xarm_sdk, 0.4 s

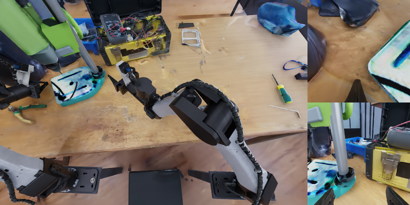R 418 175 102, 66 75 7, 75 -66 -1, 72. L 398 545 29, 77 -19 -61, -23 -97 1, 0. Camera 61 -2 557, 43 2 -90, 3 -100 -1
right.set_servo_cartesian([417.8, 175.3, 102.2, -10.9, -85.7, -120.5])
right.set_gripper_position(655)
left.set_servo_cartesian([398.1, 544.8, 28.7, 179.4, -52.6, -13.1])
left.set_gripper_position(0)

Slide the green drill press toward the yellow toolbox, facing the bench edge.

right.set_servo_cartesian([417.7, 187.2, 101.7, -0.5, -83.5, -130.8])
right.set_gripper_position(650)
left.set_servo_cartesian([405.1, 541.8, 23.6, 178.3, -53.1, -12.5])
